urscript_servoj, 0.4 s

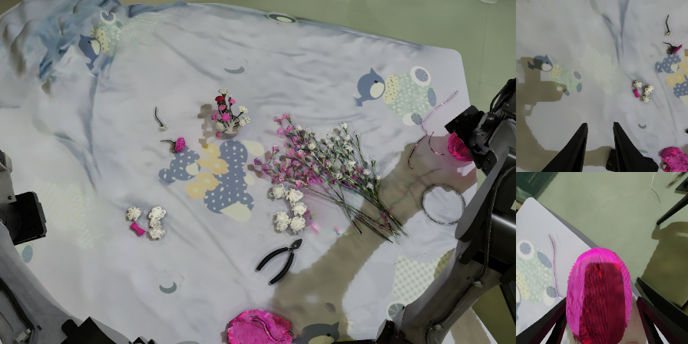R joints -33 116 79 -25 0 26, 404 -464 48, 39 -26 -89, -82 -53 -21, 91. L joints 42 79 76 -67 10 26, 239 383 202, 34 9 -94, 25 -97 0, 36. Camera -27 33 886, 43 -3 -90, -8 -100 0
servoj([-0.5833, 2.0268, 1.3855, -0.4313, 0.0082, 0.4558]) # right
rq_move(3) # right
servoj([0.7412, 1.3874, 1.3288, -1.1739, 0.1819, 0.4609]) # left
rq_move(154) # left

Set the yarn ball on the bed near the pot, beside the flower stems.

servoj([-0.5816, 2.0803, 1.3933, -0.3300, 0.0062, 0.4271]) # right
rq_move(2) # right
rq_move(153) # left
